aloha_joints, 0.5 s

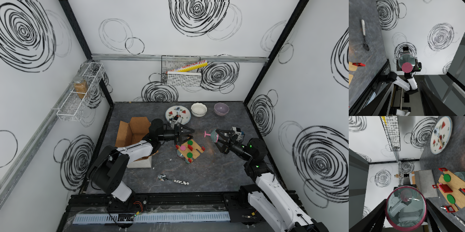R joints 7 41 21 18 -42 93, 251 -154 259, 65 76 -4, -8 1 -100, 70. L joints -32 89 45 43 56 -89, 264 -26 256, 3 -100 0, 1 0 100, 53. Camera -138 82 884, 64 -3 -77, -2 -100 2
[-0.561, 1.558, 0.783, 0.749, 0.976, -1.551, 0.59, 0.119, 0.707, 0.364, 0.307, -0.735, 1.628, 0.77]

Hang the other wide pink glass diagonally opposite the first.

[-0.561, 1.551, 0.781, 0.751, 0.976, -1.550, 0.59, 0.118, 0.707, 0.370, 0.304, -0.736, 1.625, 0.71]
